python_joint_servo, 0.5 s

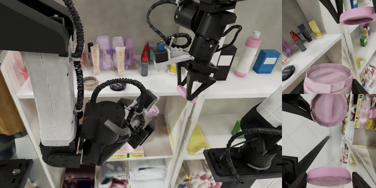R joints 29 76 55 -70 -15 -63, 157 -172 120, -13 23 -96, 99 5 -12, 66. L joints -89 121 26 82 -49 12, 136 -62 65, 77 -62 -15, -63 -68 -37, 63. Camera -256 4 421, 79 -11 -60, -10 -99 5
right.servo_j([0.506, 1.319, 0.963, -1.217, -0.270, -1.103])
right.gripper.move(0.066)
left.servo_j([-1.547, 2.117, 0.456, 1.435, -0.851, 0.215])
left.gripper.move(0.063)

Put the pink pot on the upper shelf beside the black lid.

right.servo_j([0.332, 1.259, 0.894, -1.280, -0.083, -1.511])
right.gripper.move(0.063)
left.servo_j([-1.398, 1.992, 0.676, 0.885, -0.895, -0.134])
left.gripper.move(0.059)
